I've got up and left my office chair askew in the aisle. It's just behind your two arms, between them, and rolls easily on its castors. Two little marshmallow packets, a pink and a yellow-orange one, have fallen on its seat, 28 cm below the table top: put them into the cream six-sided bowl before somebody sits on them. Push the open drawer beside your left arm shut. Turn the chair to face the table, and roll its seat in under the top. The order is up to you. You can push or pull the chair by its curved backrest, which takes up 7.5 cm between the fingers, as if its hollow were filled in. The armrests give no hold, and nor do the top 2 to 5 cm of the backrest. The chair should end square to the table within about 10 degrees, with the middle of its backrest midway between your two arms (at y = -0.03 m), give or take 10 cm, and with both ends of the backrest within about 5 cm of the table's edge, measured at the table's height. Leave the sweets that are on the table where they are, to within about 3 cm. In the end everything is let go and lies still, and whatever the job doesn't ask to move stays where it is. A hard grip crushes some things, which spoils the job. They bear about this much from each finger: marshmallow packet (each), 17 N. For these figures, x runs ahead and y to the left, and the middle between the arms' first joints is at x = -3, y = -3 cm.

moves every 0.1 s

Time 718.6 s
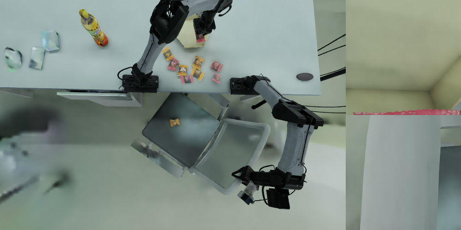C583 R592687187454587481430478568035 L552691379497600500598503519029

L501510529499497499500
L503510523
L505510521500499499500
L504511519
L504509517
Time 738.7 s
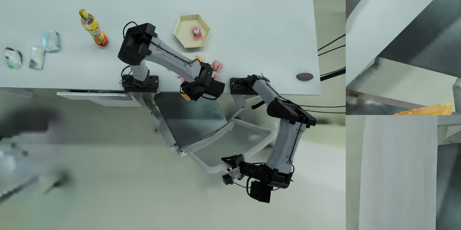C583 R576687206450587506471476593035 L537688296499600502571503429030

R484500507 L504490535500488500500
R484500506 L503493537500489500500
R484500507499500500490 L502495538500489500500
R485500505 L501497537500490500500
R484500505 L500499538500490500500
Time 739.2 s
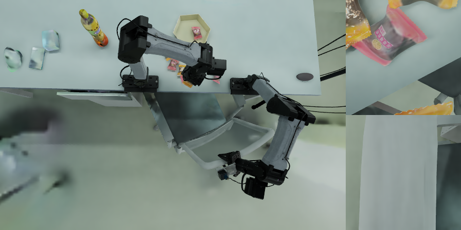C583 R572687210451587509475476594035 L538685312499600502584502445030

R484500506499498500490 L499501539500489501500
R485500505 L498502537500490501500
R484500505499497500490 L499503538500490501500
R483500505499497500490 L499504539500490501500
R485500504499496500490 L500504537500491501500
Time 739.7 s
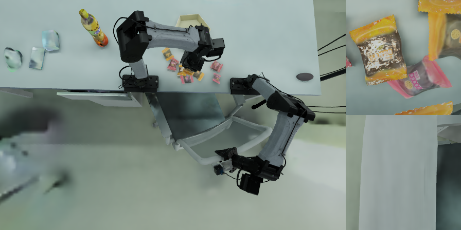C583 R568687215451587510478476595035 L536685329499600502593502463030

R484500504499496500490 L502505538500490501500
R484499505499496500490 L505505540500490501500
R485499503499496500490 L507504539500490500500
R484500504499496500490 L509503541500490499500
R484499505499496500490 L509502543500490499500
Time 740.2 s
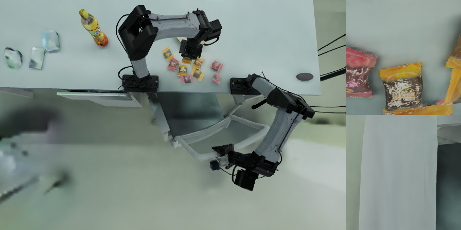C583 R564687220451587512481476595035 L534686344497600501598503480030

R485499505499495500490 L509503541500491499500
R485499506499495500490 L509504542500490499500
R484499506499495501490 L508505543500490499500
R485499505499495501490 L508505541500490499500
R486499503499495500490 L507507543500491499500
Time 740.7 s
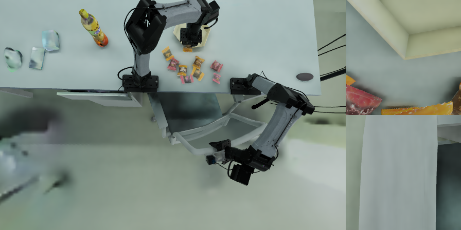C583 R560687225452587513484476596035 L535687360497600500600503498030

R486499502499495500490 L507508544500491499500
R487499501499494501490 L507509541500492499500
R488499500499494500490 L507512542500493499500
R489499500499494500490 L507514540500495500500
R489499498498493501490 L507515540500496499500
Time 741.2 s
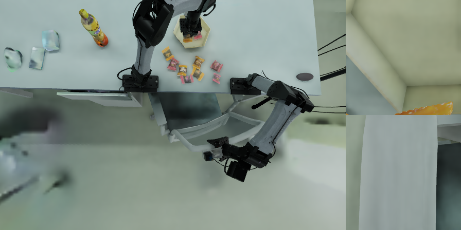C583 R558687229452587514486476596035 L535690375497600500599503511030

R491499497499493501490 L506512529
R492499495499493500490 L505512524501500499500
R491499493499493500490 L506512521501501499500
R492499492498493500490 L507513523
R492499492498493501490 L506513523500500500500
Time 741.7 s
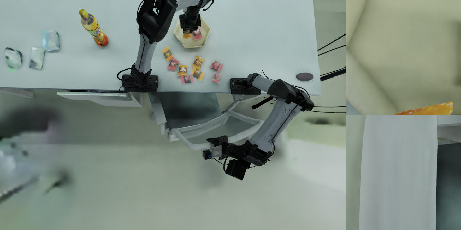C583 R557687230452587514486476596035 L535694382497600500599503513030

R492499492499493501490 L505512520
R492499492499493500490 L505510518
R492499492499493500490 L503510515
R492499492498493501490 L503510515
R492499493499493501490 L503511516500501500500
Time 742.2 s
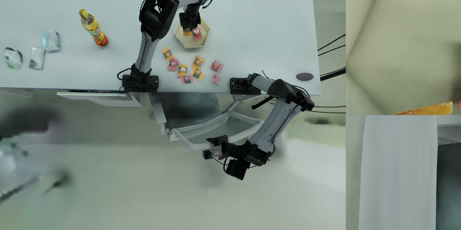C583 R557687230452587514486476596035 L535695386497600500599503514030

R492499493499493500490 L504510514
R492499492499493500490 L504509512
R492499492499493500490 L504507509
R492499492499493500490 L504507509
R492499492498493500490 L503506507
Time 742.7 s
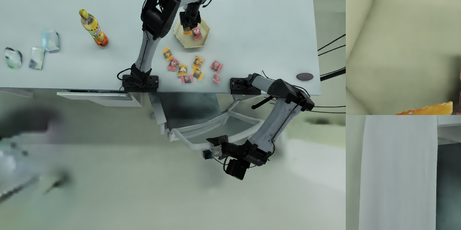C583 R557687230452587514486476596035 L536697389497600500599503514030

R492499492499493500490 L501504504
R492499492499493500490 L501501502
R492499492498493500490
R492499492498493500490
R492499492499493500490
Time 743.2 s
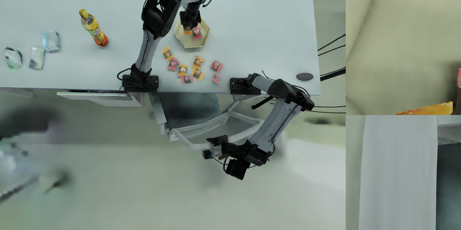C583 R557687230452587515487476596035 L536698390497600500599503513030

R492499492499493501490
R492499492498493501490
R492499492498493500490
R492499492499493500490
R492499492499493500490
R493499491498493501490
R493499491498493501490
R492500495499493500490 L500511500
R491501499500493500490 L500523500
R490501502500493500490 L499529499
R488501504500494500490 L497532497
R487501505500494500490 L498525498
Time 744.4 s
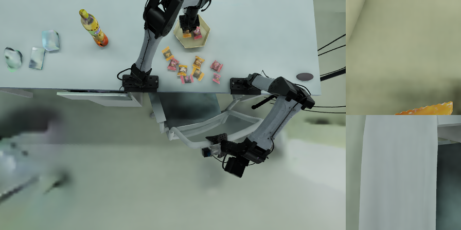C583 R556687233452587515487476596035 L536705390497600499599503513030

R486501506500495500490 L500519500
R485501507500495500490 L500512500501499499522
R484501508500495500490 L499508499500499500522
R483501509500495500490 L497506497500499500513
R482501509500496500490 L497505497
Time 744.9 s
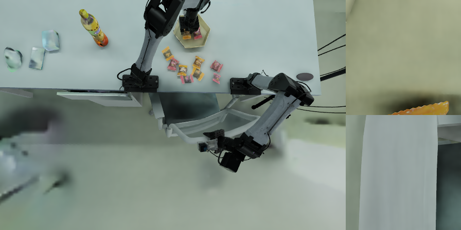C583 R553687238453587516490476597035 L537708390498600501599502513051

R481500510500496500490 L496505496
R481500511500496500490 L496504496
R481501513500495500490 L497494496
R481500513500495500490 L498483498
R482500513500495500490 L499468499
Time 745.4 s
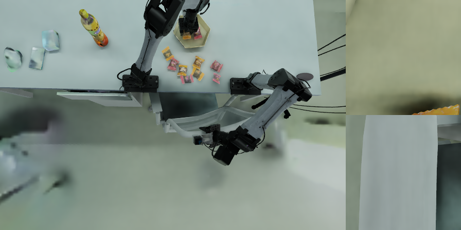C583 R547687245454587518494476597035 L536709389497600499599503513052

R482500511500494500490 L499453499
R486500506500493500490 L501452501
R487500506500493500490 L493448496
R486500506500492500490 L484447491
R488500503500492500490 L484454491
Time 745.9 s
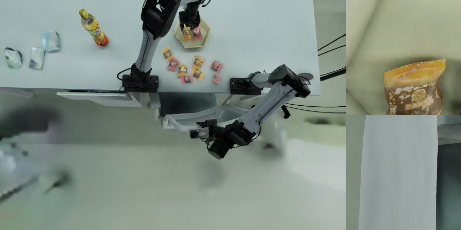C583 R544687251454587520498476597035 L534696389497600499599503514052

R486500506500492500490 L478456490
R485500507499492500490 L473460486
R486500506500492500490 L473466486
R485500507500492500490 L468471482
R485500507499492500490 L465476480
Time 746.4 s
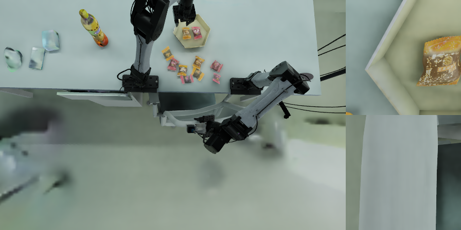C583 R541687256455587521500476597035 L525685386498600501599502516052

R487500504499491500490 L468481481499503501500
R487500505499491500490 L467479481
R485500506499491500490 L466479481500503500500
R487500504499491500490 L469482482
R485500506499491500490 L469482482
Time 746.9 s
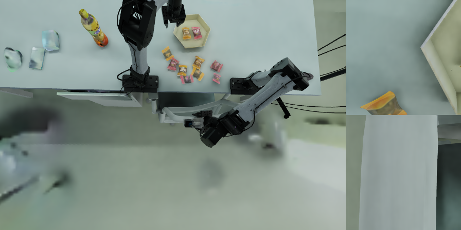C583 R538687262455587522501476597035 L513679380497600500599503517052

R484500508499491500490 L471483483501503499500
R483500510499491500490 L473485483500503500500
R483500511499491500490 L478485485500503500500
R483500512499491500490 L487489489500504500500
R483500512499491500490 L492493491500503500500
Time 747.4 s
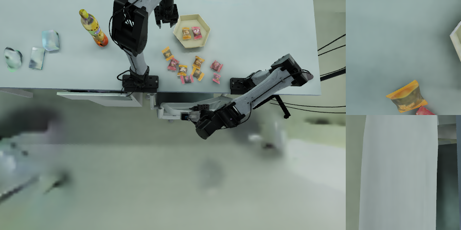C583 R535687270456587523504476597035 L505676377497600500599503516052

R484500512499491500490 L495495493
R485500511499491500490 L497494494
R487500512499493500490 L497494495
R489500514499496500490 L497493495
R492500515499498500490 L498494495
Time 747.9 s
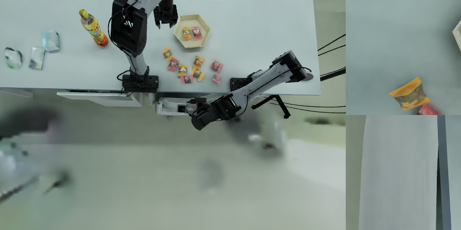C583 R532687277456587524507476597035 L504675376498600500599502514052

R493500516499500500490 L498497497
R495500514 L499499498
R495501516499500500490
R496500516499500500490
R496500515500500500490
